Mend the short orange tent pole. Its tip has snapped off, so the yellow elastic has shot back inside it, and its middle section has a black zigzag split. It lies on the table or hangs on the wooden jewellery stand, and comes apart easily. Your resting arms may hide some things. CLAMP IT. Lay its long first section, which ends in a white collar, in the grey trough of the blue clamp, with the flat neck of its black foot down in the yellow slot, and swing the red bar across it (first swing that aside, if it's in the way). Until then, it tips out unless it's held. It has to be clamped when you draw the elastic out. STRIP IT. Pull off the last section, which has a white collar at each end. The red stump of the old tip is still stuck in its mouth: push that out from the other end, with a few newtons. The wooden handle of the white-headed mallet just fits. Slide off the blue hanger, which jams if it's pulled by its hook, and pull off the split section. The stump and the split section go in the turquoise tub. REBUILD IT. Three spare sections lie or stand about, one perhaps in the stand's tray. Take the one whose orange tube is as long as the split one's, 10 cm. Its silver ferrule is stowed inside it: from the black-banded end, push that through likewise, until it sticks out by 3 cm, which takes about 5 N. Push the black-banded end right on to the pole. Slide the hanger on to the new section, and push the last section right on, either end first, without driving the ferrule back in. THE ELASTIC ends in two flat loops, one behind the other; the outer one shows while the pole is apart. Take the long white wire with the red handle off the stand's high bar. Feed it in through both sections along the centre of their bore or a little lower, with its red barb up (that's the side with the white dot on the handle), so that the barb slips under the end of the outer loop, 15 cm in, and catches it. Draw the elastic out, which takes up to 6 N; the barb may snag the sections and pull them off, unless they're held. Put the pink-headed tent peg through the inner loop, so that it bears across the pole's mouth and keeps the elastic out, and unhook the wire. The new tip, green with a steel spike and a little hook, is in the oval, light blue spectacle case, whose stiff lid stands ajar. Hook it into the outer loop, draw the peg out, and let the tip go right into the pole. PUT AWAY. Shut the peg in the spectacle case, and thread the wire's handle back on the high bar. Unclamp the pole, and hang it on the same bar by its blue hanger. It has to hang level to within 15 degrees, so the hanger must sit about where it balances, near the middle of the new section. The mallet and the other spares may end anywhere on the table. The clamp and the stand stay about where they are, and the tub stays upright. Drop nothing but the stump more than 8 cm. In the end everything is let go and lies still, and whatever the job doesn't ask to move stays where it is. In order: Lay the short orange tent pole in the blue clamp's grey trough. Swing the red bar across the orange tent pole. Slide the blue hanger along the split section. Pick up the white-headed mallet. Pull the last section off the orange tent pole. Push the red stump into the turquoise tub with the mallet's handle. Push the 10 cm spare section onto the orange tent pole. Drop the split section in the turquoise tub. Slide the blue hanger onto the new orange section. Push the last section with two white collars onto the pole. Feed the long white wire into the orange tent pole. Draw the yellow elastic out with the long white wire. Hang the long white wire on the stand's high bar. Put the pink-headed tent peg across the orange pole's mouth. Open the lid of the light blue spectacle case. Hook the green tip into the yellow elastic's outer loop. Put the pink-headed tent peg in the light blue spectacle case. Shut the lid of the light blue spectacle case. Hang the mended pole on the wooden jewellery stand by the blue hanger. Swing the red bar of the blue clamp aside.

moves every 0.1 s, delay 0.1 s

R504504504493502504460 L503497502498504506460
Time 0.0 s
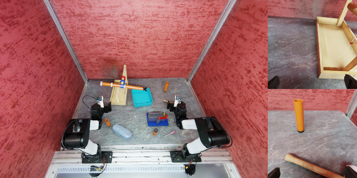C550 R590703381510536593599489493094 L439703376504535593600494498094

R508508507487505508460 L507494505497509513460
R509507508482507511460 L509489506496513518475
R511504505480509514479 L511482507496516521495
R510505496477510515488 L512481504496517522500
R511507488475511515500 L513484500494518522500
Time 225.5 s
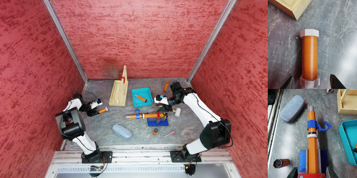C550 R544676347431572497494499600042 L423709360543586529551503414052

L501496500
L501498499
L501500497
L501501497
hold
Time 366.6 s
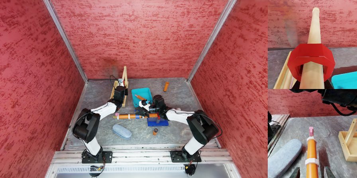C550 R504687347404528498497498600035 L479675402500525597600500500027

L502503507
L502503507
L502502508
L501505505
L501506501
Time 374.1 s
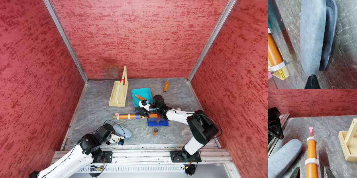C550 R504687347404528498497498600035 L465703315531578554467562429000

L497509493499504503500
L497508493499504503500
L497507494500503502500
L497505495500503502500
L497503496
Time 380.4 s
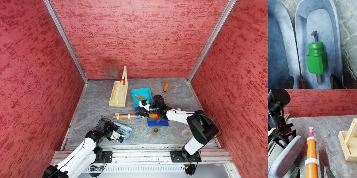C550 R504687347404528498497498600035 L469716323547578540461560430053

L499495504
L499495504
L499495504
L499495504
L499496503
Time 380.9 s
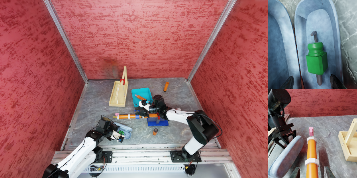C550 R504687347404528498497498600035 L469716323547579540461559429053

L500496504
L500496504
L500496504
L501496503
L501497503
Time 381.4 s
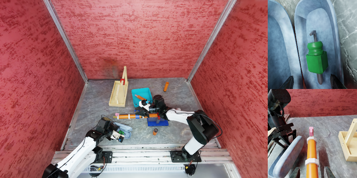C550 R504687347404528498497498600035 L469716323545580540461558429054

L501497503
L501498502
L501498502
L501498502
L501499501
L501499501
hold
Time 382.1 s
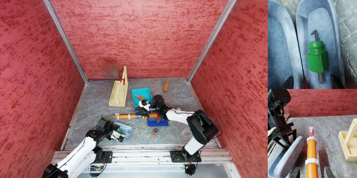C550 R504687347404528498497498600035 L469716324546579541461559429054

hold
hold
L501499500501501500486
L501500500500501500486
L500500500500501500492
hold
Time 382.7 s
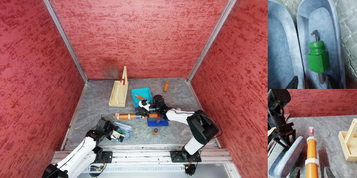C550 R504687347404528498497498600035 L469715324546579541461559430040

hold
hold
L499494496498500499495
L497489492496499499495
L496487489488497498500
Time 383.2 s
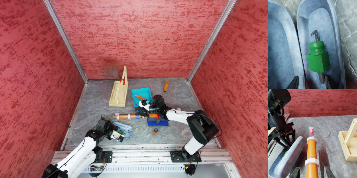C550 R504687347404528498497498600035 L469714324546579541460559430036

L495489487481496497500
L496494485475496497500
L498501482470496497500
L500503481469497496500
L501502482470496495500
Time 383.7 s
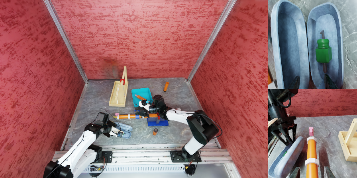C550 R504687347404528498497498600035 L468709323547585524467543416036

L501502484478497496500
L502501484486499497500
L501501485491500498500
L500501488493500499500
L500501490494499499500
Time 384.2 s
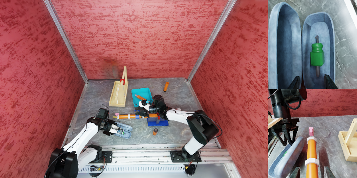C550 R504687347404528498497498600035 L468710322549586513469531410036

L499501491495499499500
L499502493496499499500
L499502495497499500500
L500501497
L500501497
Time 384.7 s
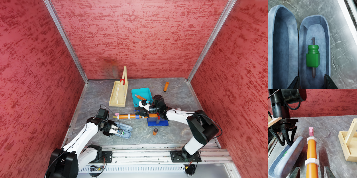C550 R504687347404528498497498600035 L468710320550586510470528409036

hold
hold
hold
hold
L505507500499501499500
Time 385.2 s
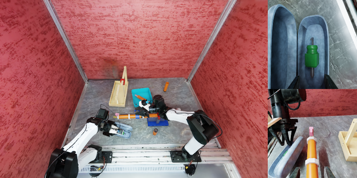C550 R504687347404528498497498600035 L468710320550586509471527408036

L509513499499502498500
L513519499498502498500
L513520499498501498500
L511514502
L509511504
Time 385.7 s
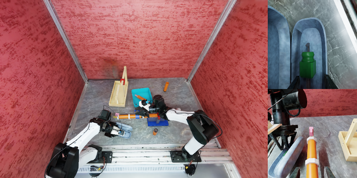C550 R504687347404528498497498600035 L471715319551586505469524408036

L508509504
L507510503
L507511502
L506511502
L506511501
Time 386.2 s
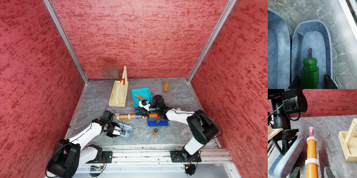C550 R504687347404528498497498600035 L474718319552585506470525408036

L505509502
L503507501
L501506501
L499505500
L499505499
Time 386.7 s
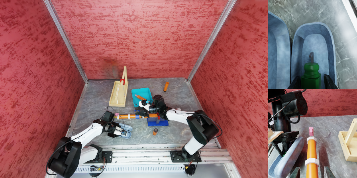C550 R504687347404528498497498600035 L475719320553585507471525408036

L499505499
L499505499
L499503500500501501464
L499502500500500501464
L499501500500500500474
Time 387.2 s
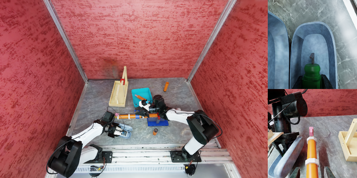C550 R504687347404528498497498600035 L475720320553585507470526408027

L499501500500500500474
L499501500500500500474
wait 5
L494492499
L488484499
L484475499
L484468500
L483463501502501498490
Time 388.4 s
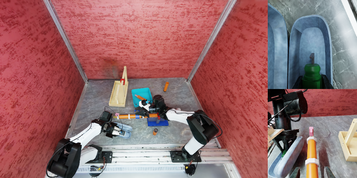C550 R504687347404528498497498600035 L470717320551586507472524407028

L480463500501500497490
L475463500501498494490
L472462500501498492490
L483470498501500492490
L496478495501504493490
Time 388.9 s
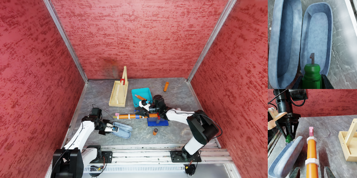C550 R504687347404528498497498600035 L457707322552584514481527405027

L506485493500506494490
L507487496500504495490
L506488499501502496490
L505487501502501496490
L504489502502500497490
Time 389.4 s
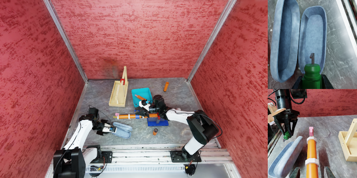C550 R504687347404528498497498600035 L459705320555583510477526406028

L503492501
L502496500
hold
hold
hold
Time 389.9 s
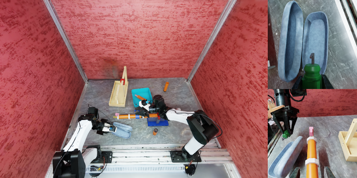C550 R504687347404528498497498600035 L459703320557582511477528407028

hold
L492498505505494499490
L485495509509488498490
L479493511513484498490
L479496509514484497490
R489502499500499497500 L480498510513485497490
R477505498500499495500 L480498513512486496490
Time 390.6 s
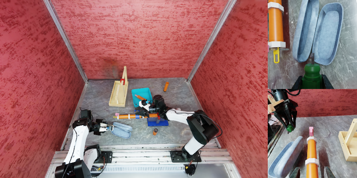C550 R504687346404528497497498600036 L452699323553577535498542409028

R467506499500499494500 L482499521508490494490
R465510501500501493500 L482500527504492491490
R468513503500502492500 L483504534500495488490
R469513505500503491500 L481505541499496487490
R469512505500503491500 L486507541500499487490
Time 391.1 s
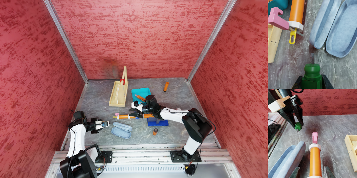C550 R490689344406535494493498600036 L444701331558571541516539410028

R469512505500503491500 L491510536501501488490
R471513504500503491500 L499513526500503489490
R475513504500502492500 L504514518499504491490
R479512504500502493500 L506512513499505493490
R488509504500502494500 L508510510499505494490
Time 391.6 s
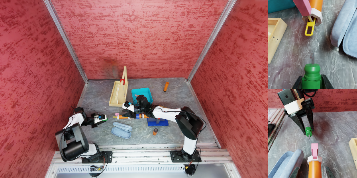C550 R479691344410542495494498600036 L443707340568564536521531407028

R495507504500502496500 L509509509500504495490
R499505503501502497500 L510509506500503496490
R499504503 L508507505500502497490
R499503502 L508506503
R499502502 L509507501
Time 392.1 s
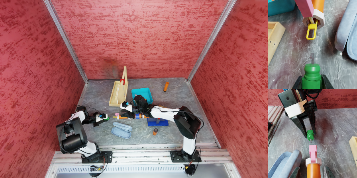C550 R478693345411545497496499600036 L445709343572561533518530406028

R499502501 L510507500
R499501501 L511508498
L508507498
L505505498
L503503499
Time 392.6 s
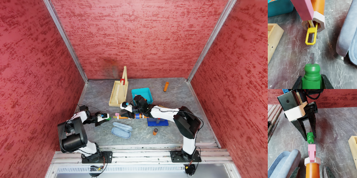C550 R478693345411546497496498600036 L448710344572561533518529406028

L503503497
L503503497
L503503497
L503503497
L502502498
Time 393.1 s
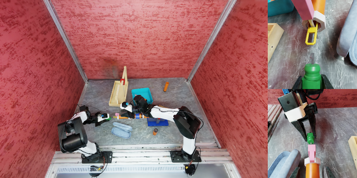C550 R478693345411546497496498600036 L448711343572561533519529406028

hold
hold
hold
L503502502504501500490
L505503504506502500490
